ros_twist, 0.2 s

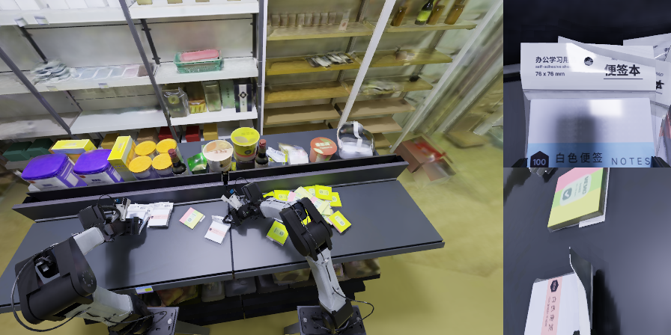R 350 66 31, -11 85 -52, 73 -28 -62, 5. L 341 461 49, 63 -1 -78, -1 -100 0, 76. Camera -48 -52 854, 65 0 -76, -1 -100 -1

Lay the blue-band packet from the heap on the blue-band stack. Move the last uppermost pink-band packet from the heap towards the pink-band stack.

right_twist: {linear: {x: 0.004, y: 0.001, z: -0.004}, angular: {x: -0.04, y: -0.03, z: -0.01}}
right_gripper: {position: 0.040}
left_twist: {linear: {x: 0.000, y: 0.000, z: 0.000}, angular: {x: 0.00, y: 0.00, z: 0.00}}
left_gripper: {position: 0.088}
